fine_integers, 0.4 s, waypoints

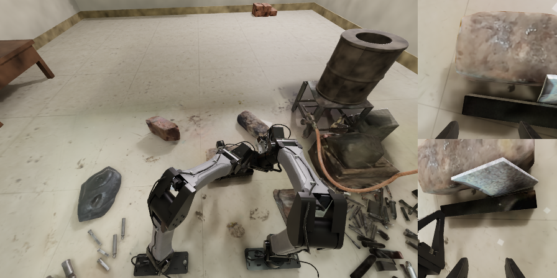R 329 -173 156, 31 36 -88, -7 -92 -39, 36. L 358 -43 116, 54 16 -82, 22 -98 -4, 58. Camera -87 16 826, 66 -1 -75, -4 -100 -2
32876,-17321,15629,-27146,1901,-4073,3624,35818,-4301,11553,-28878,-2973,-8873,5821

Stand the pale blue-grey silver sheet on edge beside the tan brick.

32537,-10104,14478,-26094,4045,-4257,3562,36459,557,12032,-29590,-873,-5850,4044
